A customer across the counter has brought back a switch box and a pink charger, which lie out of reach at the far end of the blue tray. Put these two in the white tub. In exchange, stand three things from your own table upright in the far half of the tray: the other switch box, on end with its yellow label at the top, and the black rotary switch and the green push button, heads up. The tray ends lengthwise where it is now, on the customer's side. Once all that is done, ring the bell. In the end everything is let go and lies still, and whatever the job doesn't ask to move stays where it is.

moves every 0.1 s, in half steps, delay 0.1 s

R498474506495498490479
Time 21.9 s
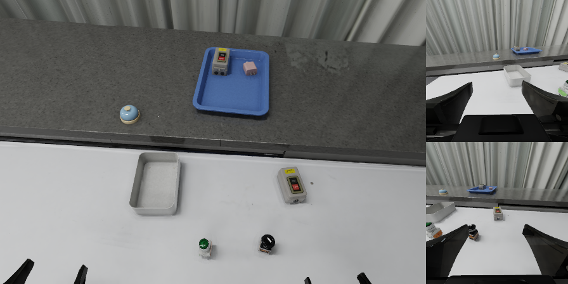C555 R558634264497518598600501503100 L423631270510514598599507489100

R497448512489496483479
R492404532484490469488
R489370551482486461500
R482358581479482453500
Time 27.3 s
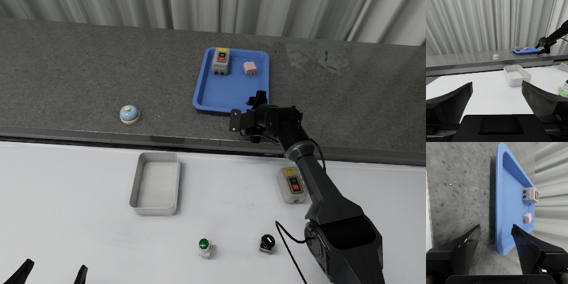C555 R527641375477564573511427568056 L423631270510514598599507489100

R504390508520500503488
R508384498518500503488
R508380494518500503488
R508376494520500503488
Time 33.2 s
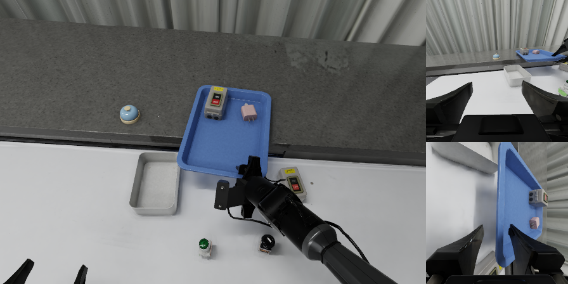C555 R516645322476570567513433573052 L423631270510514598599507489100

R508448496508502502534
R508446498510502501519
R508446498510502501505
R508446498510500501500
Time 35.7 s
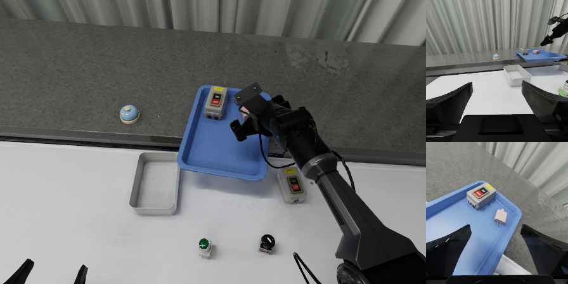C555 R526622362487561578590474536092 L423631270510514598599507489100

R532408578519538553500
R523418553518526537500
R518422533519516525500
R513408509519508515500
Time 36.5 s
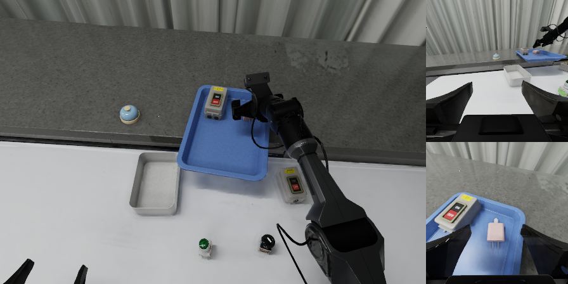C555 R529631379490560579599498515092 L423631270510514598599507489100

R511366487524502507500
R511368487524502507500
R511368487524502505500
R513368487524502505500
R513368487522502507500
R513368487522502507500
R513368487522502505500
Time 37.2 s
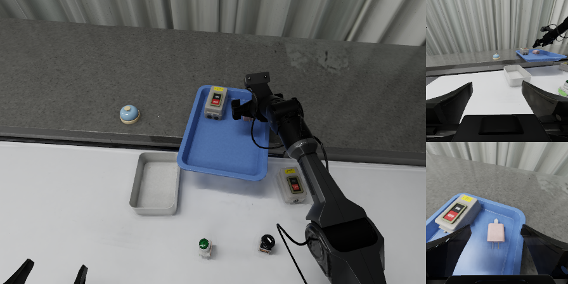C555 R529631379489559580599498515092 L423631270510514598599507489100

R513370485522502505500
R513372485522502505500
R513374485522502505500
R513374485522502505500
R513374485522502505500
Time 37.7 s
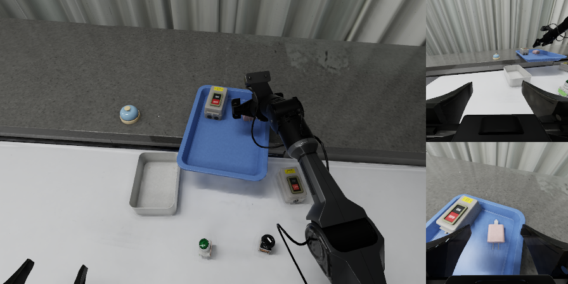C555 R529630379489559580599498515092 L423631270510514598599507489100

R513372485522502505500
R513370487522502505500
R511370487522502505500
R513370485522502505500
R513372485522502505500
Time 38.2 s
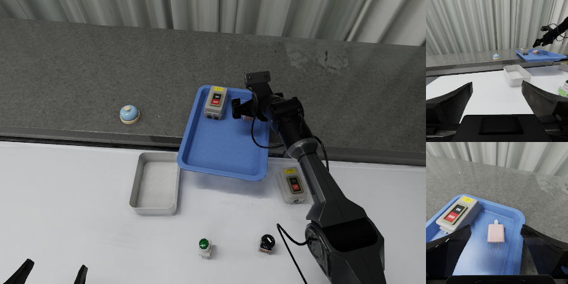C555 R529630379489559580599498515092 L423631270510514598599507489100

R513374485522502505500
R513374485522502505500
R513374485522502505500
R511370485522502505500
R511370485522502505500
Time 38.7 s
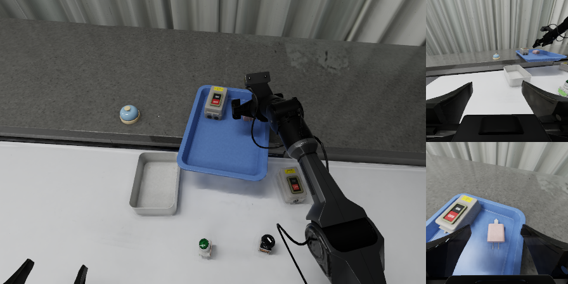C555 R529631379489559580599498515092 L423631270510514598599507489100

R513370485522502505500
R512384493520504505495
R512400501518504505495
R510414507516504507490
R511426511516504505490
R511418509518504505490
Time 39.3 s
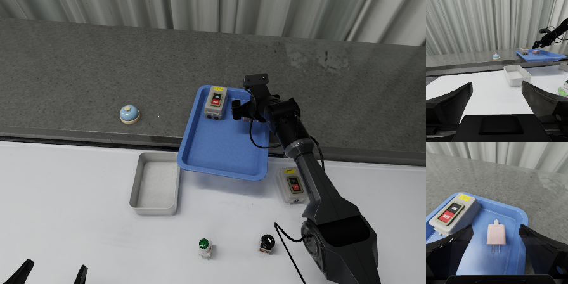C555 R529635381489560579599499514082 L423631270510514598599507489100

R510406507520504505490
R512386503522504507490
R512370501524504507490
R512362499524504505490
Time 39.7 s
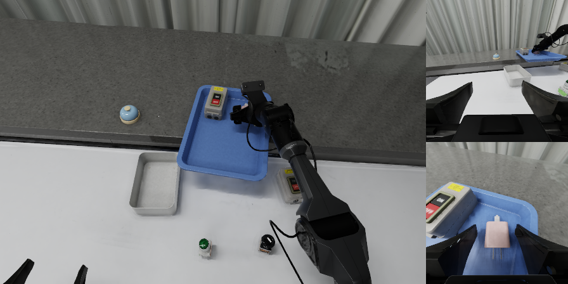C555 R528642383490563577599499514068 L423631270510514598599507489100

R514362497524504505490
R514366495524504505490
R514368493522502505490
R514368493522502505490
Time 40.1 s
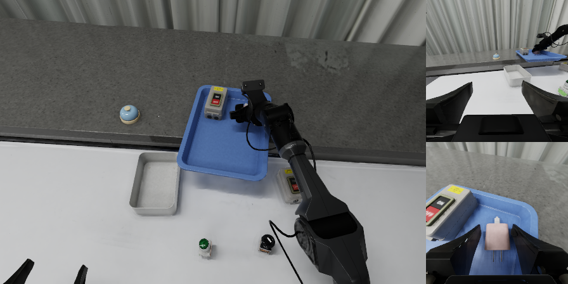C555 R528642383490562578599500513055 L423631270510514598599507489100

R514364495524502503490
R514366495524502503490
R514366495524502505490
R512366495524502505490
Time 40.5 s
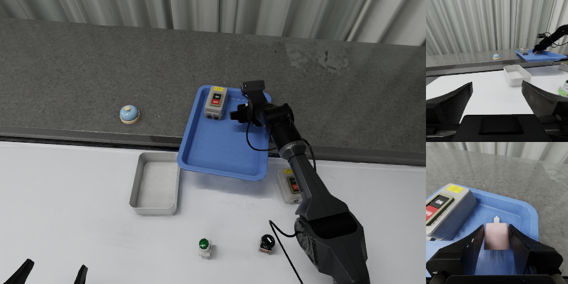C555 R528642383490562578599500513042 L423631270510514598599507489100

R514366495524502503495
R514346493524502505495
R514328491524502505495
R513306487528502504505
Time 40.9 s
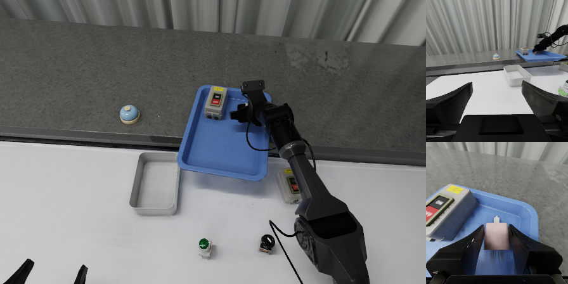C555 R528642383490562578599500513042 L423631270510514598599507489100

R513292481532502506500
R513292479534502508500
R513290477536500508500
R513300477534500508500
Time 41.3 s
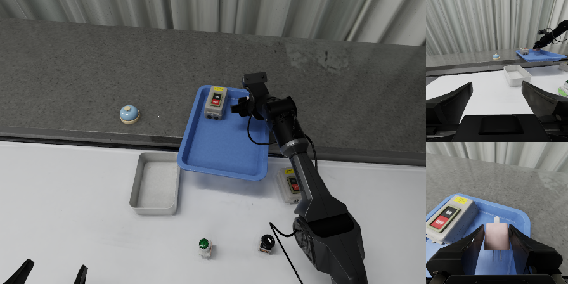C555 R529634384490559580599499513042 L423631270510514598599507489100

R513314477532500506500
R515330477530502506500
R517340477528502506500
R515342479528502506500
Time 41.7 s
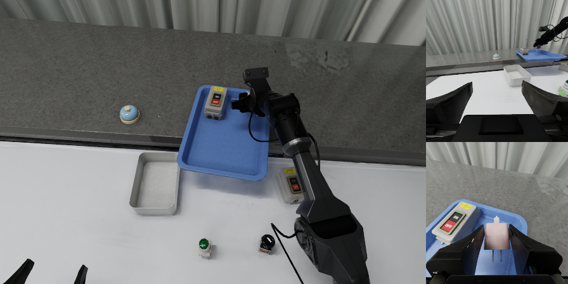C555 R528630384489557581599500514042 L423631270510514598599507489100

R513340481528502506500
R515340483528502506500
R515340481528502506500
R515350481526502507500
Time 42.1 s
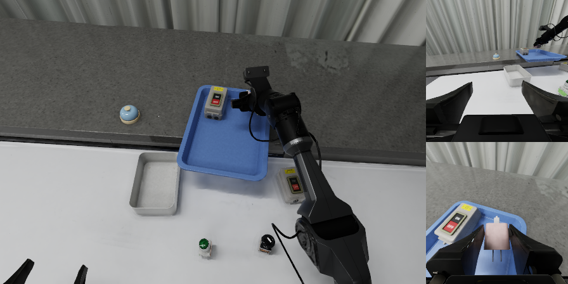C555 R528628384489556582599500514042 L423631270510514598599507489100

R515356481524502505500
R515354481524502505500
R515354481526502505500
R515358481524502505500
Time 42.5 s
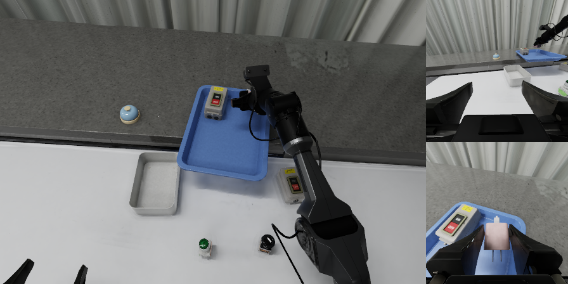C555 R528628384489556582599500513042 L423631270510514598599507489100

R515358481524502507500
R513350481526502507500
R515354481526502505500
R515354481526502505500
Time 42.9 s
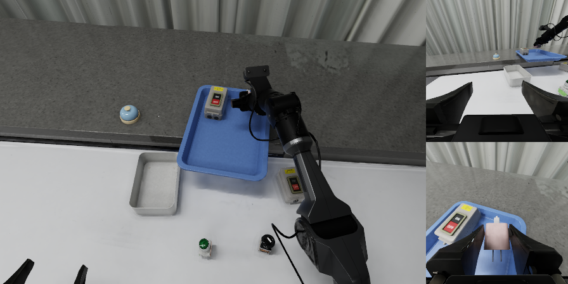C555 R528628384489557582599500513042 L423631270510514598599507489100

R515354481526502507500
R513350481526502507500
R513346481528502506500
R515342481528502506500
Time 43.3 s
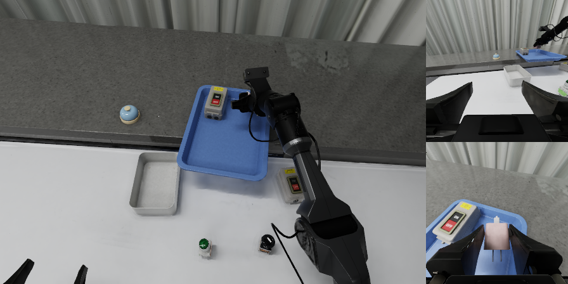C555 R528630384489557581599500513042 L423631270510514598599507489100

R515346481528502506500
R515344481528502506500
R515342481528502506500
R513340481528502506500
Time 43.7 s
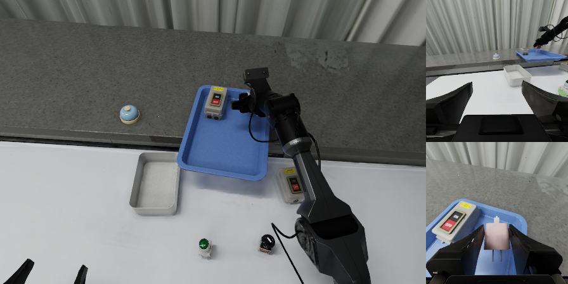C555 R528630383489558581599500514042 L423631270510514598599507489100

R513340481528502506500
R515340481528502506500
R515346481526502507500
R515348481526502507500
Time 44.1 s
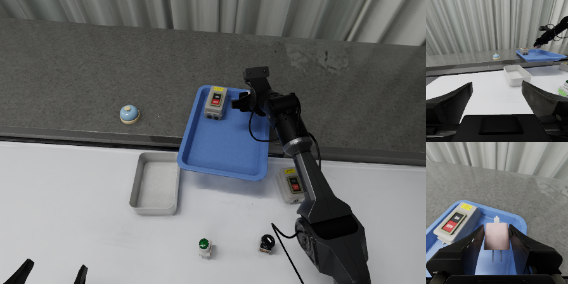C555 R528629384489557582599500514042 L423631270510514598599507489100

R515348481526502507500
R515354481526502505500
R515354481526502505500
R504346472524500507500
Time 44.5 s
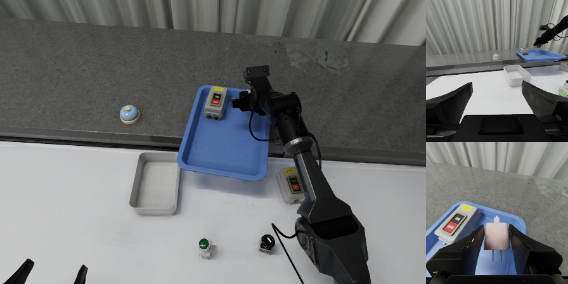C555 R528629384489557582599500513042 L423631270510514598599507489100

R492336462527498509500
R456340436519490511500
R423346414511482513500
R384354390503474514500
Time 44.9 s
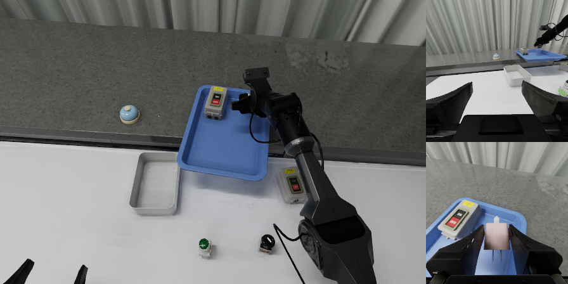C555 R526629380487560579599501515042 L423631270510514598599507489100

R361362371495468514500
R356372360491464515500
R358378355489464515500
R360382355491462515500
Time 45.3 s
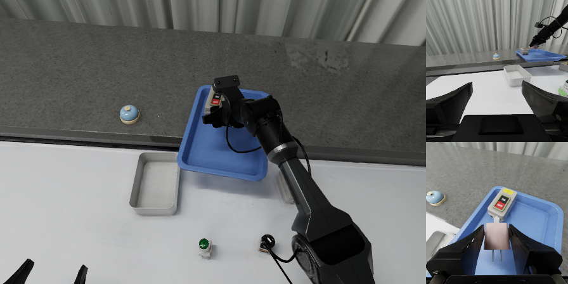C555 R502627363472569567595508531042 L423631270510514598599507489100

R362386355491462515500
R364390359495462514500
R366394361495464516500
R367418365495466516500
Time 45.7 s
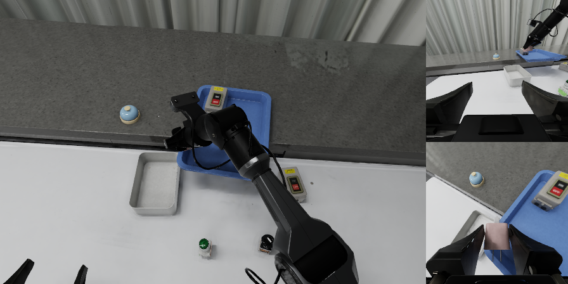C555 R478627343458576550586516548042 L423631270510514598599507489100

R369436367491466517500
R390460388491472515500
R411474409493478512500
R449470441497486512500
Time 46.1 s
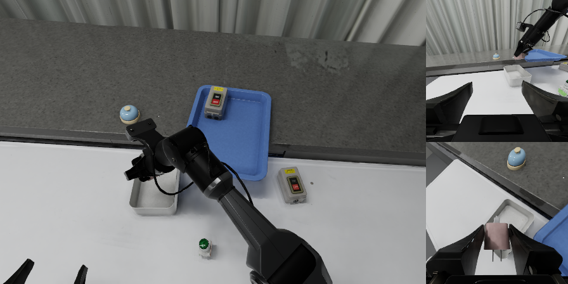C555 R456634324450580533576523561042 L423631270510514598599507489100

R476464469501492512500
R493434486505496514500
R500410492509498516500
R501394490511498515500
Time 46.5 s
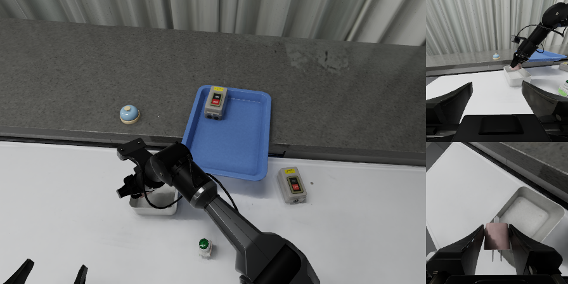C555 R451645320450583526574525562042 L423631270510514598599507489100

R504386492511498515500
R503386490511498515500
R503386490511498515500
R505388488511498515500
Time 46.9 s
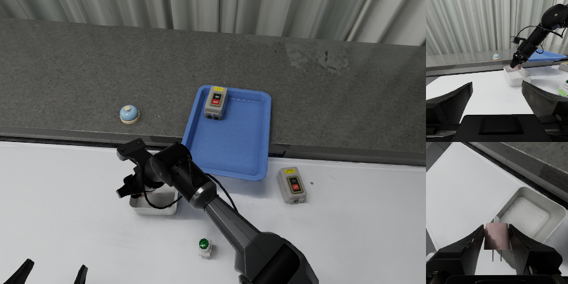C555 R450646320450583526574525562042 L423631270510514598599507489100

R505388488511498515500
R505388490511498515500
R505382490511498515500
R503380490511498517500
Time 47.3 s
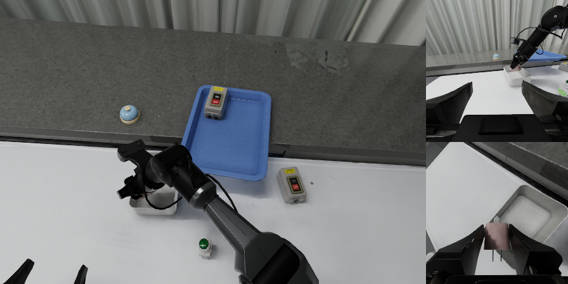C555 R451647320451583526574525562042 L423631270510514598599507489100

R503380490511498517500
R505382490511498515500
R506382492513498515500
R506382492513498515500
R506382492513500515500
R505382490511500515500
R506382492511498515500
R505382490513498515500
R505382490513498515500
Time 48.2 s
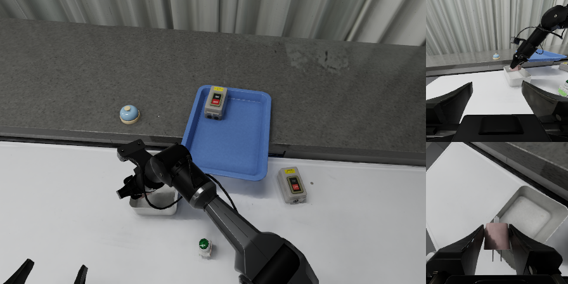C555 R450646320450583526574526562042 L423631270510514598599507489100

R507386490511498515500
R505382490511498515500
R506380492513500515500
R506378492513500515500
R506380492513498515500
R510384493513494511500
R512386497512492507500
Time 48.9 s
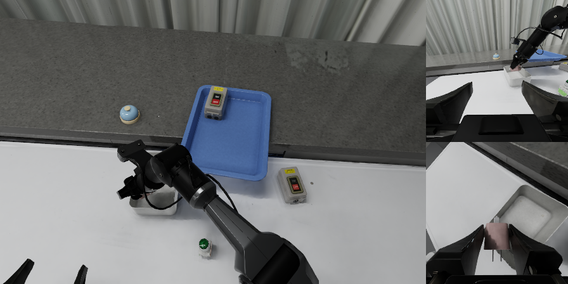C555 R450647320450583525574525562042 L423631270510514598599507489100

R514390497510492505500
R518400497510494505500
R520406497512494507500
R518408497512494507500
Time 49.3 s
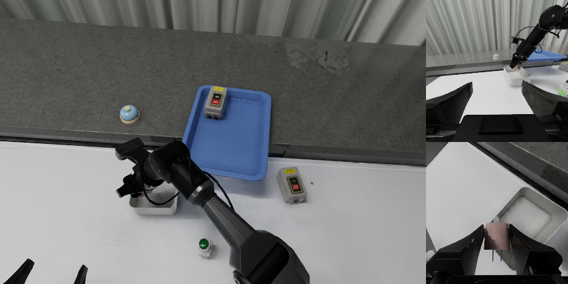C555 R450647320451584524573524564042 L423631270510514598599507489100

R514406497511496509500
R510396497511498511500
R510400495511498511500
R510404493511498511500
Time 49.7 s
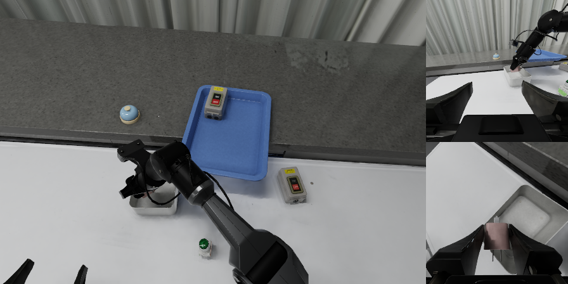C555 R451649321452585523572523566042 L423631270510514598599507489100

R510406493511498511500
R508400496511498513500
R504390498511500513500
R504388498509500514500
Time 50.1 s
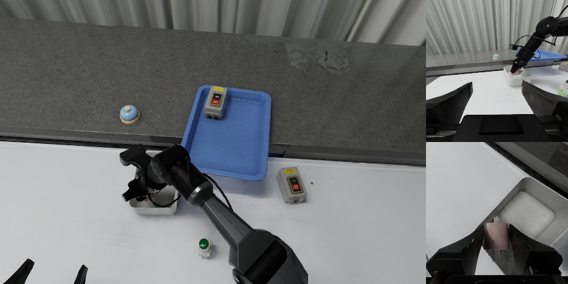C555 R451654321454586522572522566042 L423631270510514598599507489100

R504394496509500514500
R508404494507498512500
R508406494507500512500
R506404496509500514500
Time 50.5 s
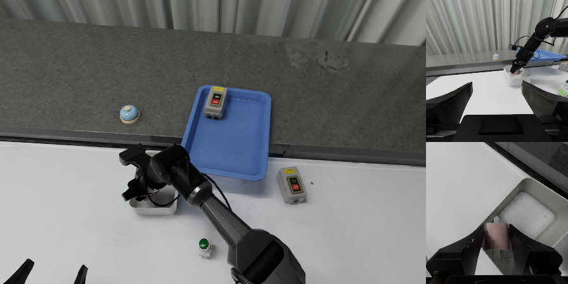C555 R451654321454586521572522566042 L423631270510514598599507489100

R504408496509500514500
R502402498511498513500
R500392498511498515500
R500392498511498515500
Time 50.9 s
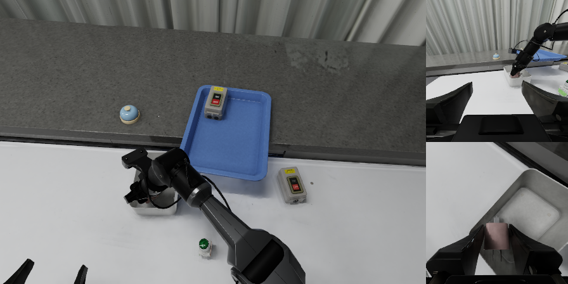C555 R451658321455587520573522565042 L423631270510514598599507489100

R500396498511498515500
R500402498509498516500
R500402498509498516500
R500398498511498515500
